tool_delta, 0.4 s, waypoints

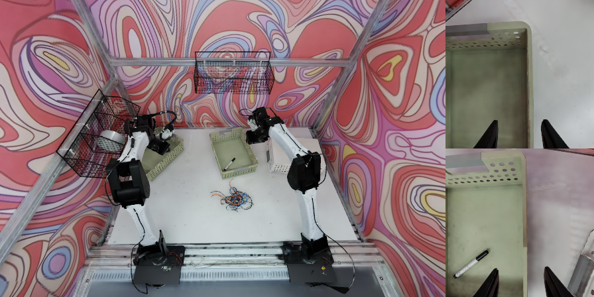R 156 750 658, -23 89 39, 95 12 27, 46. L -301 744 601, 17 89 43, 82 11 -56, 42. Camera 879, 0 78 63, 100 0 0

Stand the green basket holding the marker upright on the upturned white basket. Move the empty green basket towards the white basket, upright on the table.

R477503545500512499492 L476509558501500499497
